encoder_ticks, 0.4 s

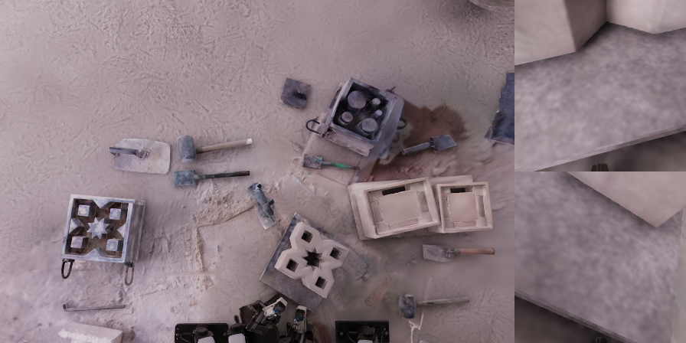R joints 98 123 61 -64 36 109, 69 -90 21, 65 -38 -65, -13 -91 40, 0. L joints -81 104 11 54 -31 -21, 132 24 25, 61 -59 -54, -70 -71 -2, 0. Camera 463 191 1377, 12 -6 -99, 1 -100 6
3164,3444,2737,1325,2459,3286,0,1127,3233,2174,2667,1699,1810,0

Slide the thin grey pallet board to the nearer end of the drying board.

3151,3443,2703,1317,2503,3280,0,1165,3231,2198,2659,1706,1816,0
